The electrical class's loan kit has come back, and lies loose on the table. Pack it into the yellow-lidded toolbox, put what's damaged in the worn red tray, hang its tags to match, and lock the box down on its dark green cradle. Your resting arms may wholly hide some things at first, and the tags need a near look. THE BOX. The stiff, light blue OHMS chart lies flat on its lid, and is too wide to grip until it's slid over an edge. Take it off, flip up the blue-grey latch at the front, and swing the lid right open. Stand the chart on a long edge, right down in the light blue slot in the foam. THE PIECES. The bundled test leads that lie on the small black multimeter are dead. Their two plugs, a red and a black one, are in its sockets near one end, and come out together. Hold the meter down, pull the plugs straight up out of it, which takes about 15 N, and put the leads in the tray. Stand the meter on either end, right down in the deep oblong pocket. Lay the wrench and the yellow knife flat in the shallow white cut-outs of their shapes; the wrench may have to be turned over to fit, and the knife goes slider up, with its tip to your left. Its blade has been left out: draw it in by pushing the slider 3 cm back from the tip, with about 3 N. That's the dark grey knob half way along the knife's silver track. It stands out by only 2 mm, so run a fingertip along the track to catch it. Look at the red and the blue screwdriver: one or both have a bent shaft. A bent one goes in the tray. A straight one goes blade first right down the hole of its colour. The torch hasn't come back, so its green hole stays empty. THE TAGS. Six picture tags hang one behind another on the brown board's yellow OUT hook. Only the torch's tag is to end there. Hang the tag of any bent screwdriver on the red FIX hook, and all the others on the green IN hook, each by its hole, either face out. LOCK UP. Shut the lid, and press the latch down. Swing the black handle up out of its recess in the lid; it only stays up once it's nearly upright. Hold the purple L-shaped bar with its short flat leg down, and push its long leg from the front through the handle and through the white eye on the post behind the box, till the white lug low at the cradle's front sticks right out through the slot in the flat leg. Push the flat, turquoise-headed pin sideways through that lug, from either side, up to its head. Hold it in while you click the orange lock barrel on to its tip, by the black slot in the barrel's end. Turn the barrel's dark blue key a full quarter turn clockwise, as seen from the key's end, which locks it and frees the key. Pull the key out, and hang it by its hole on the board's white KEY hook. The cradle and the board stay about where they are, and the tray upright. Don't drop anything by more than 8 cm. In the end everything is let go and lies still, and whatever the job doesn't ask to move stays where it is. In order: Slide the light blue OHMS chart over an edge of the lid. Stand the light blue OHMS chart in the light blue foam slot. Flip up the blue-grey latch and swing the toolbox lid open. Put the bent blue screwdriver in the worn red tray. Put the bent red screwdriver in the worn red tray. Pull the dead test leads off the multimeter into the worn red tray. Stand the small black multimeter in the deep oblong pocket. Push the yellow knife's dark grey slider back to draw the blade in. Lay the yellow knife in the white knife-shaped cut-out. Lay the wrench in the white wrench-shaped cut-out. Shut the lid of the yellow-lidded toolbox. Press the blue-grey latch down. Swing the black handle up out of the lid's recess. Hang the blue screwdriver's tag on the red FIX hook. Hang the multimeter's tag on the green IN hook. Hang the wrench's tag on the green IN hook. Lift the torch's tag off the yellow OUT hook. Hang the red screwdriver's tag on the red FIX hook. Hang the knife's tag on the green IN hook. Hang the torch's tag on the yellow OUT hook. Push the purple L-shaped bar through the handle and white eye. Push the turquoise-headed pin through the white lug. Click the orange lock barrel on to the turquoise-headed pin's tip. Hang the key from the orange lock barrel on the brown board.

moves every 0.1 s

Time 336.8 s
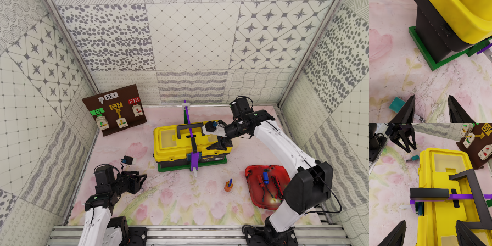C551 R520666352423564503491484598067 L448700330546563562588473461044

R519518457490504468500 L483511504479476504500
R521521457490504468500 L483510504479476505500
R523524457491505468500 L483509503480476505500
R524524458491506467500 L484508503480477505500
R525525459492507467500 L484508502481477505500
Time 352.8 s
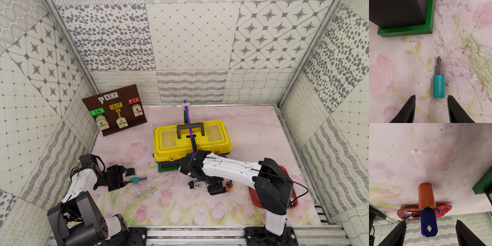C551 R539703322548586514489490599067 L431708331550578536520530407043

L501503498
L501502498
L500502498
hold
hold
R507508500498501498500 L501512500500499498500
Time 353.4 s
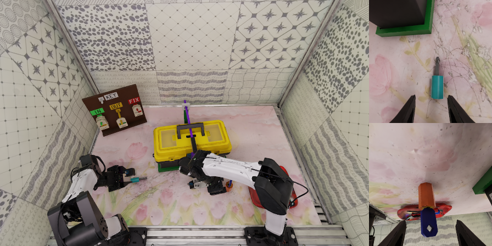C551 R539703322548586514489490599067 L431709331551578536521529407043

R513516500496502496500 L502522501501498496500
R519524500494502495500 L503529502501497495500
R521526500493502494500 L502525506502497496500
R516522501494501496500 L499516510504497498500
R511518501496500498500 L498511511505498499500
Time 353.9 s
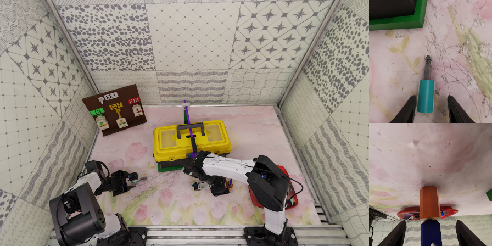C551 R544710322554584509491495599067 L433719329553577536524527407043

R509516500 L499510510504499499500
R510514500 L500511507
R509512500 L500508506
R508511501 L500504505
R508510500 L499503503
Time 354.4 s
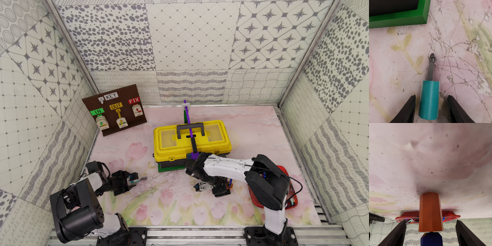C551 R546714322553584508491497599067 L433721331553576538525529408043

R509511500 L499503502
R510511501 L500503501
R509509501 L500503500
R507506501 L499503499
R505504501 L499503499
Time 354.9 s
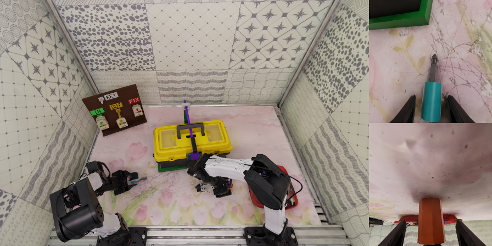C551 R547716322553584508491497600067 L433721332554575539525530408043

R505503500 L499503498
R505502500 L499503498
R505502499 L499503498
R503501500 L499503498
L499503498
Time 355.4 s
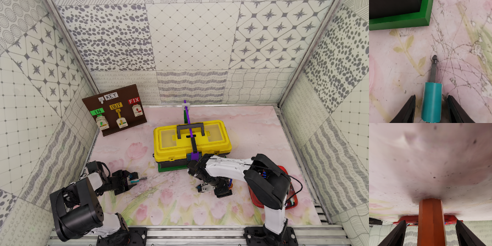C551 R548717322554584507490498599067 L433721332554574539525530408043

L498503498
L498503498
L498503498
R500499500500501500460 L499503498498500501460
R500500500500501500460 L499503498498500501460
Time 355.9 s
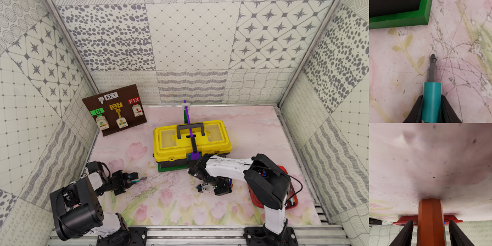C551 R548717322554584507490498599041 L433722332554575539525529408023

R500500500500501500460 L499501499499500501477
R500500499500501500467 L498500499499500501477
R500500499500500500467 L499500499499500501477
R500500499500500500467
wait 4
R503489494 L499488499
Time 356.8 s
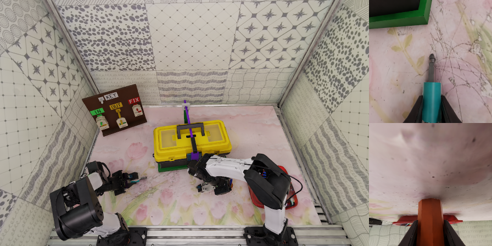C551 R549717322554584507490498599034 L433722332554575538525529408023

R507479489 L499476499
R506474490500499505490 L511470493501501499490
R504472492501498511490 L525466490503502495490
R502479494500498510490 L527475489502502493490
R499489498499497512490 L533487484501502490490
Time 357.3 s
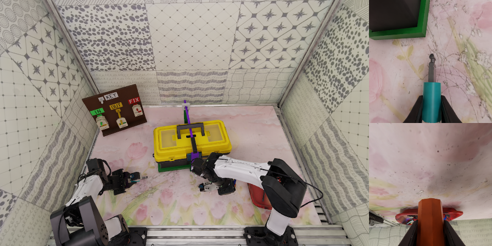C551 R550710320547588510490494599034 L436713329551577537521531407023

R495497502499496513490 L539495481500501489490
R493500505500495516490 L546496479501502488490
R488499508502494520490 L547491487503502488490
R485498510503493523490 L546490495504501487490
R484499511503493521490 L543490500504500487490
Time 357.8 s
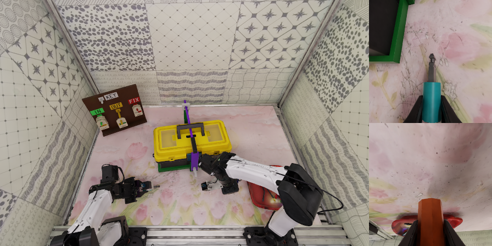C551 R550710321531594511487493599034 L452715319559575531516527405023

R482499512503493522490 L543490507504499487490
R480499513503493523490 L544489515504498487490
R481499512503493522490 L540488520505498488490
R480497513504493522490 L539487528506497488490
R479496513504492523490 L540486533506497489490
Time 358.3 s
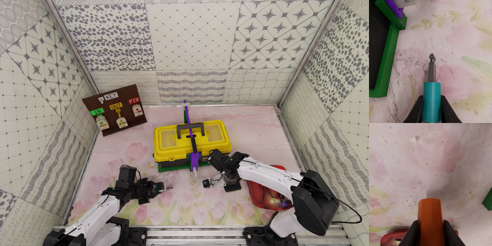C551 R548712324511599513485489598034 L467716319565571528515524404023

R479496513505493523490 L542485536507498489490
R478495514505493524490 L545481539509499488490
R476494516506492525490 L547474545512499486490
R477493515506492524490 L545470545513500486490
R475492517507491527490 L539471537512499487490
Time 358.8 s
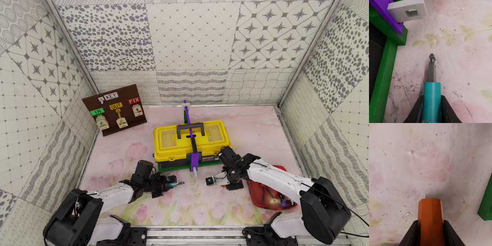C551 R546713326490599513484485598034 L481719326567569525515521403023

R474491518507491529490 L533472528511499488490
R473490520508490532490 L525475520509500490490
R471489520509490533490 L518477516508500491490
R469487520510489534490 L514478515507500491490
R468484521511488535490 L512479513507501492490
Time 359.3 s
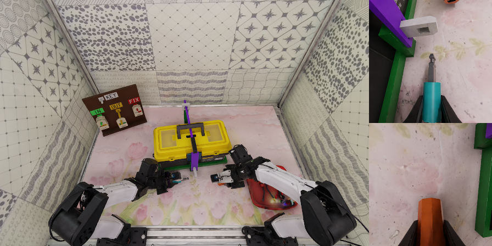C551 R543716329461591513485480597034 L485717329568567529517524404023

R468482523511488536490 L512480511507502492490
R469482523511488536490 L512480511507502492490
R470484521511488535490 L511482509506502493490
R471483519512488535490 L509486506504502494490
R472480518512489534490 L507491503503502496490
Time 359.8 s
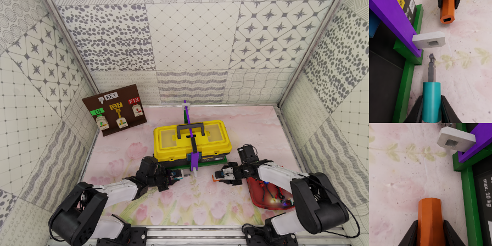C551 R537717334432572513488472595034 L487713332572562532518528406023

R474478518512490531490 L504495500501502497490
R477477516512491526490 L502498499
R479478512511493519490
R481479508510494514490
R481482506509495511490 L499502500
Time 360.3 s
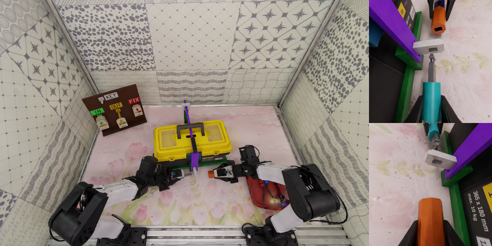C551 R533715337419557513490464593034 L488712332574560531517528405023

R482484505506496510490 L499502500
R484487503505497509490
R488487503504497508490
R490487503504498507490
R491487503504497507490
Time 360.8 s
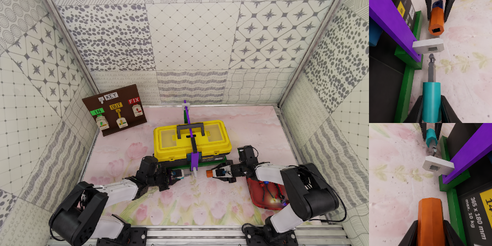C551 R530715338418555514490462592034 L488713332574560531517528405023

R491487503504497506490
R491488502504497506490
R492489502503498505490
R495492502503498504490
R497494502502499503490
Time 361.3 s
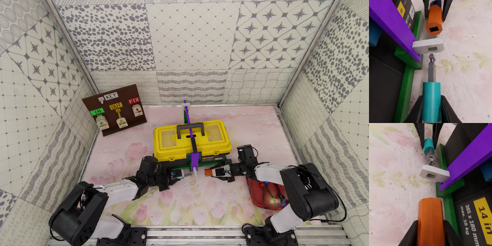C551 R528712338415550513490459591034 L488713332574560531517528405023

R499497501
hold
hold
hold
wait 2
L499502496495497500490
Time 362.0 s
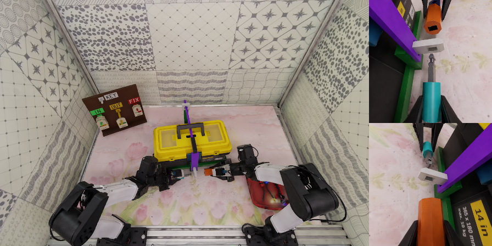C551 R528712338414549513490458590034 L488713332574560531517527405023

L499503492490495500490
L499504486483492500490
L499504482479491500490
L500503481477489499490
L499503480475488499490
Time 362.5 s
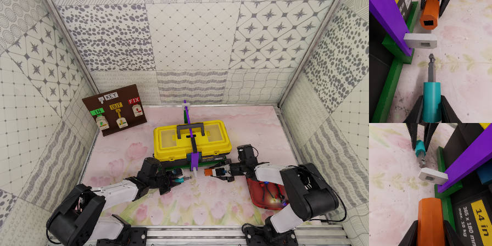C551 R528712338414549513490458590034 L489714327572565524525508404023

L499505479474488500490
L498504479474488500490
L499504479474488500490
L499504478473488499490
L499504478474488499490
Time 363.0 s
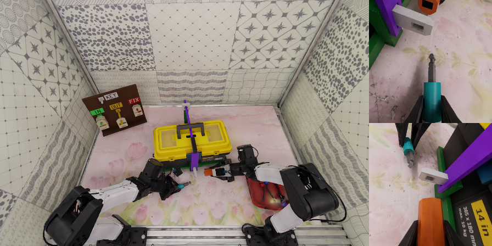C551 R528712338414549513490458590034 L488716320569571513539479410023

L500503478475489498490
L501501483482493498490
L502502486486495498490
L502504489490497498490
L502505490491498499490
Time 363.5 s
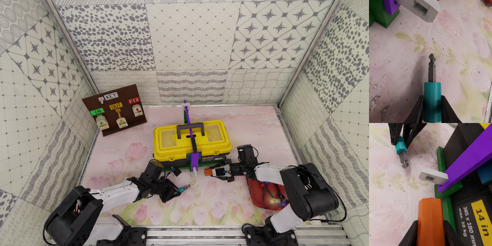C551 R528712338414549513490458590034 L489718316568573507547463420023

L501508491493499499490
L501510492496500499490
L501510493
L500511493
L500508494
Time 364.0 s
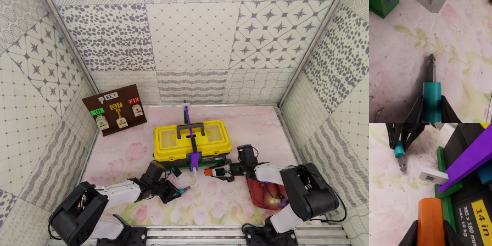C551 R528712338414549513490458590034 L489721315568573505549460422023

L500505494
L500503494
L499503493
L499503492
L499504492
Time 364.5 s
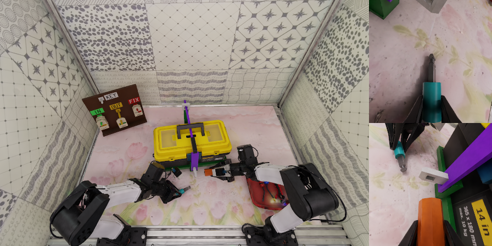C551 R528712338414549513490458590034 L489721315568573505548460422023

L499503493
L500501496
L499501497
L499501497
L499501498
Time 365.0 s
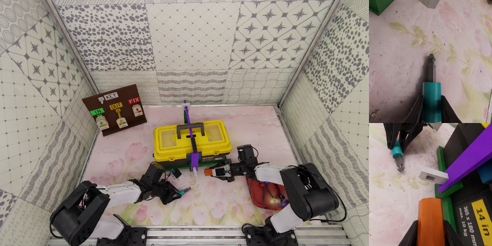C551 R528712338414549513490458590034 L489721314569572504547459422023

L499501498
L499501499
L499501499
L499501499
L499501499
L499501499
L499501499
L499501499
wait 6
L499500500499500500514
L499499500499500500512
L499498500504500502514
L498499502510499506500
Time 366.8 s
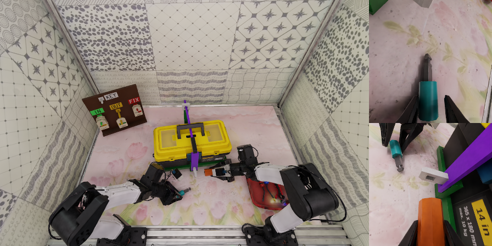C551 R528712338414549513490458590034 L489721312569572503546459421036

L497498503516500508500
L498497506520499509500
L498495510523499509500
L499493512526499509500
L500491515527499508500
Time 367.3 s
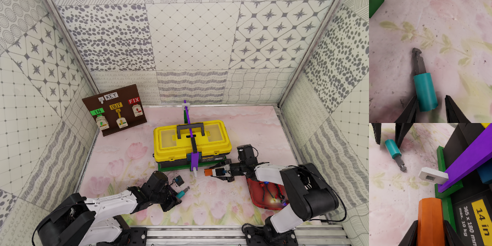C551 R528712338414549513490458590034 L488721309561578516547482413037

L500490516528499508500
L501488518529499508500
L502486518530499507500
L503484519530499506500
L503484519530498506500
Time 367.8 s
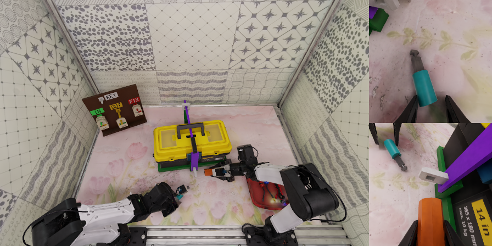C551 R528712338414549513490458590034 L488721309552578535542512410037

L503483519528498505500
L503482519526497504500
L503482519520497501500
L504483517514497498500
L505485514510497497500
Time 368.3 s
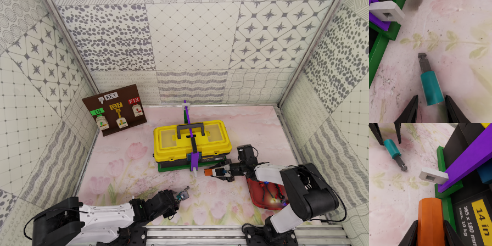C551 R528712338414549513490458590034 L487720311547573550540533414037

L506486512508498496500
L507487510506498496500
L507488509506499496500
L507489508505499496500
L506491506503499497500
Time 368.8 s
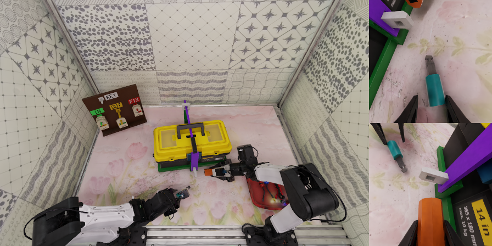C551 R528712338414549513490458590034 L488717313548569554542537417037

L504494504
L502497502
L502498501
L502498500
L502498500
L502499500
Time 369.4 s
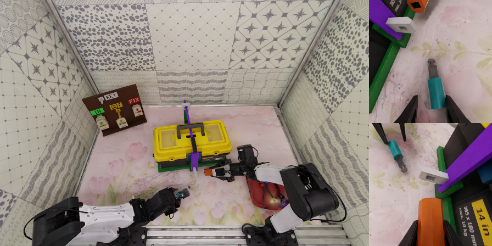C551 R528712338414549513490458590034 L488716314548568555542537417037

hold
hold
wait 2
L500503500500496500500
L501506500500492500500
L502508500500486499500
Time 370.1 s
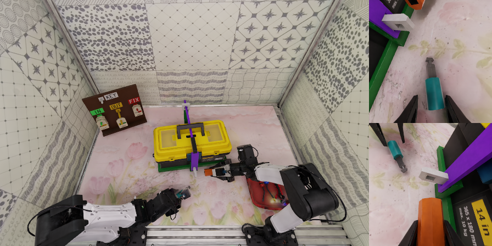C551 R528712338414549513490458590034 L489718313545569556543538418037

L502506502500483498500
L501501505501483496500
L499501506501486496500
L498503506501489496500
L498506504501492497500
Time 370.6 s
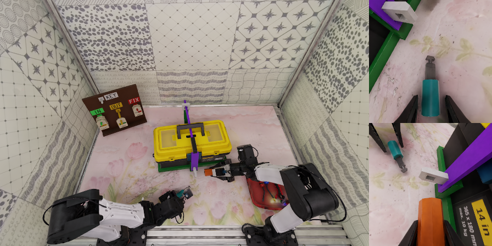C551 R528712338414549513490458590034 L490721313538569562554538425037

L499505503501494497500
L499503501500496498500
L497503500
L496503499
L496503499
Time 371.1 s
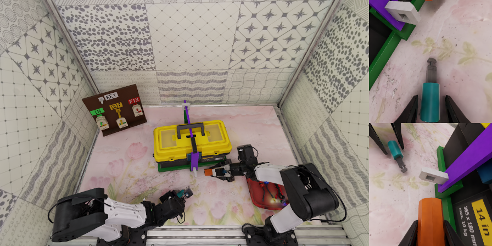C551 R528712338414549513490458590034 L490721314537568563557537427037

L496503499
L496503500
L496503500
L496503499
L497503499
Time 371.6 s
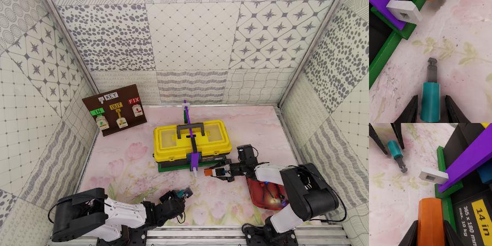C551 R528712338414549513490458590034 L490721314537568564558536427037

L497503499
L497503499
L497503499
L497503499
L497503499
L497503499
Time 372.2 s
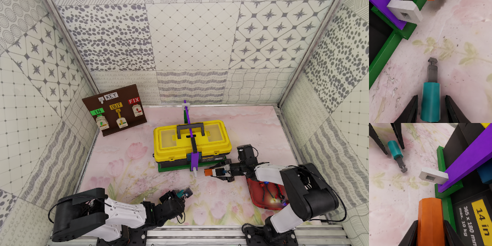C551 R528712338414549513490458590034 L490721314537567564559536428037

L497503499
L497503499
L497502499
L497502499
L497502499
L497502499
L498502499
L498502499
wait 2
L499501500500500501463
L499501500500500501463
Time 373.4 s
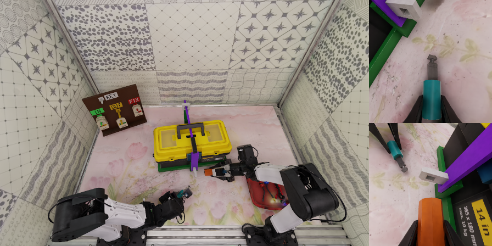C551 R528712338414549513490458590034 L489722314536568564558537428023

L501500500500500500477
L502499500500500499477
L502499501500500499477
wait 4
L501498500496502498490
L500497500491502496490
L500495500485504493490
L501494499481505491490
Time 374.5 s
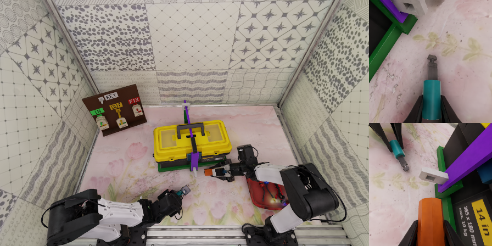C551 R528712338414549513490458590034 L488721315538572558560528425023

L504493497479507490490
L508492495478508489490
L510493494478509489490
L510493493477510488490
L509495493477510487490
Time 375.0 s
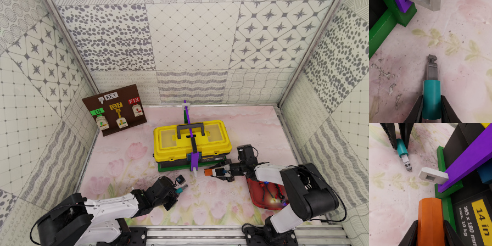C551 R528712338414549513490458590034 L486720316548580537560501420023

L509496492477510487490
L509498491477511487490
L509499490477511487490
L508500489479510488490
L506500488481510489490
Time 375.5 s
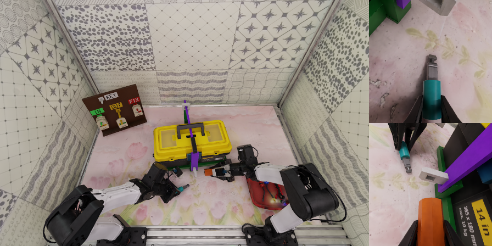C551 R528712338414549513490458590034 L488720318561578514554472421023

L505500487486508493490
L504500487491507496490
L503500488494505498490
L502500491496504499490
L502500493497503499490
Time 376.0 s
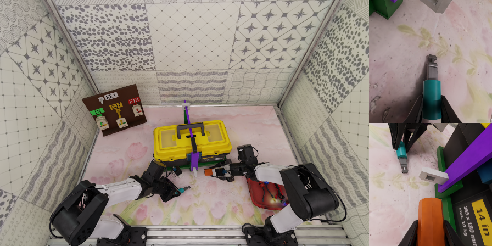C551 R528712338414549513490458590034 L488721316565576505549463421023

L501500494497503499490
L501500495498502500490
L500500497
hold
hold
